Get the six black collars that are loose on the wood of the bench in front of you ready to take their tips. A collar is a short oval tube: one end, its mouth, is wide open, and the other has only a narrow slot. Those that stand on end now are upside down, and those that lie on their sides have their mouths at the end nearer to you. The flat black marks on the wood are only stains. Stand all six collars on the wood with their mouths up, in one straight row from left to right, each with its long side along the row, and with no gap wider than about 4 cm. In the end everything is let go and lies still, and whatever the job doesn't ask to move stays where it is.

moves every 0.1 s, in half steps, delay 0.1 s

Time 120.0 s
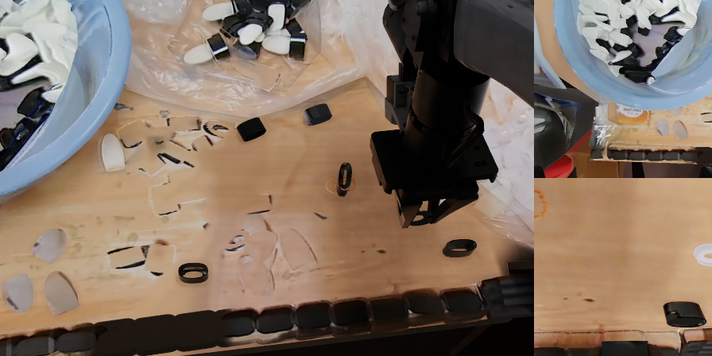C563 R545662322506596472599498514027 L423599311492590543599501514092

R497534452467504500490
R497538492495502503490
R497524495
R499514480493502502490
R505506459482502500490
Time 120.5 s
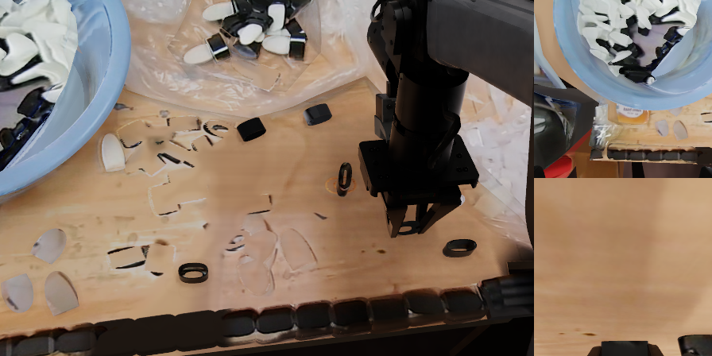C563 R544669324505594467599499512027 L423599311492590543599501514092

R507502447477502498490
R507500444474502499490
R508500443474502499490
R507498447474502499490
R506496452477500498490
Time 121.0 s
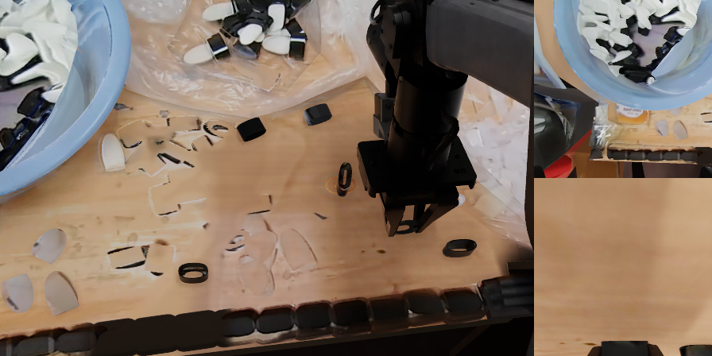C563 R543670324505595468599499512027 L423599311492590543599501514092

R507492463483500498490
R506492473487500499490
R505492483493500499490
R502494491
R500496497
